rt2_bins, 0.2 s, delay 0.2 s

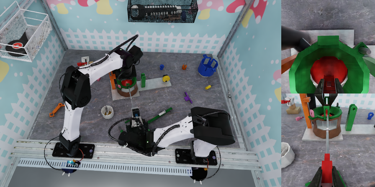R 159 9 107, 93 24 -29, 25 -97 0, 14. L 394 72 117, 33 8 -94, 24 -97 0, 16. Camera -198 -32 845, 56 2 -83, 5 -100 1

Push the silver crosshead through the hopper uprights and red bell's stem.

0 131 128 128 128 128 128 255 128 128 128 128 128 128 255
